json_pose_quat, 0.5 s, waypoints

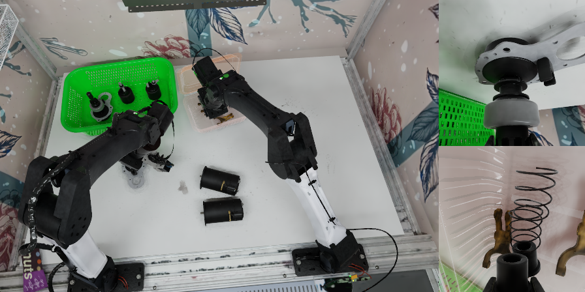R 510 -3 50, 37 19 -91, -85 -33 -42, 27. L 333 249 91, 22 56 -80, -93 38 2, 28. Camera -43 -7 847, 45 -3 -89, -8 -100 -1
{"right": {"position": [0.510, -0.003, 0.050], "rotation": [0.188, -0.809, 0.547, -0.102], "gripper": 0.027}, "left": {"position": [0.333, 0.249, 0.091], "rotation": [0.257, -0.527, 0.790, 0.181], "gripper": 0.028}}

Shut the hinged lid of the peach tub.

{"right": {"position": [0.500, -0.012, 0.090], "rotation": [0.190, -0.808, 0.549, -0.100], "gripper": 0.041}, "left": {"position": [0.328, 0.250, 0.116], "rotation": [0.263, -0.527, 0.788, 0.181], "gripper": 0.048}}
